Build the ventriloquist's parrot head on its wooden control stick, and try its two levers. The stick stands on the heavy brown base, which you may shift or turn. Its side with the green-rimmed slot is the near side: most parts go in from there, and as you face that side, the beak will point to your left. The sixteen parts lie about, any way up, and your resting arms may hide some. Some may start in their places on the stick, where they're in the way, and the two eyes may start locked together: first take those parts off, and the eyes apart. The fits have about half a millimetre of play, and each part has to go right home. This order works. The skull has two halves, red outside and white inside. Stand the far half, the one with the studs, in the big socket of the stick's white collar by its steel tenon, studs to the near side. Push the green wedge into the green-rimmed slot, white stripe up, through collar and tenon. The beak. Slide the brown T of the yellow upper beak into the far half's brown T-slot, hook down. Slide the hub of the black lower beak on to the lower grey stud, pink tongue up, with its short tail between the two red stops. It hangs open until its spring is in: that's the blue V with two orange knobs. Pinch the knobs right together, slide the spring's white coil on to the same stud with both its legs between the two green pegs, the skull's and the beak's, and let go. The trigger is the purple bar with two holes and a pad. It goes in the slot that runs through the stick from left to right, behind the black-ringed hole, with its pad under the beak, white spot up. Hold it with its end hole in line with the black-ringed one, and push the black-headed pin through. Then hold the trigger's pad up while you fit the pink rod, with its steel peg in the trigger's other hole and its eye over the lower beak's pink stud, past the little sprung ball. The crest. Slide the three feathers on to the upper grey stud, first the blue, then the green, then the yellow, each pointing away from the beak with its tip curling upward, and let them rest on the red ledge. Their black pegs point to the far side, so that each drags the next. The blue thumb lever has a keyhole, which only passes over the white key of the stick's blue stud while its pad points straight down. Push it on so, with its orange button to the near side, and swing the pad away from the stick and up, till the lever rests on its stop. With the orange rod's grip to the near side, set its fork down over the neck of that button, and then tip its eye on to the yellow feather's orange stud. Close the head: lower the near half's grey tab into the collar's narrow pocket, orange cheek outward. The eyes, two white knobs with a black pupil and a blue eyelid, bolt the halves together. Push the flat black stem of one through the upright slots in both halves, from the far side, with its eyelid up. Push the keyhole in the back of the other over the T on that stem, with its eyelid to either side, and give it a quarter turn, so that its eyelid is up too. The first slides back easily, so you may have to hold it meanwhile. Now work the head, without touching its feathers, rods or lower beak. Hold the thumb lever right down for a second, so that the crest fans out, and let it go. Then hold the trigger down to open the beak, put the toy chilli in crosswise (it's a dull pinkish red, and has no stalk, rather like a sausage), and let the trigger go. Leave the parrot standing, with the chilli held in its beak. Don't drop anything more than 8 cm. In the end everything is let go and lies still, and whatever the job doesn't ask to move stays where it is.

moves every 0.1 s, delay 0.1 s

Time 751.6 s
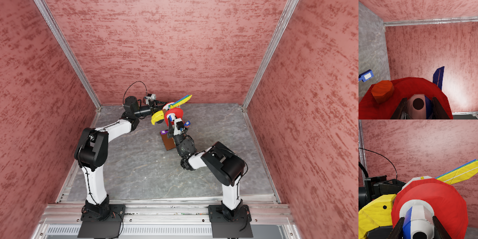C551 R489656383468467589593504536030 L484654401596498528500400495030

R497501505501499495490 L503502492
R496501505500499497490 L504502492
R496501505499499500490 L504501491499503501490
R496501506 L504501491499503501490
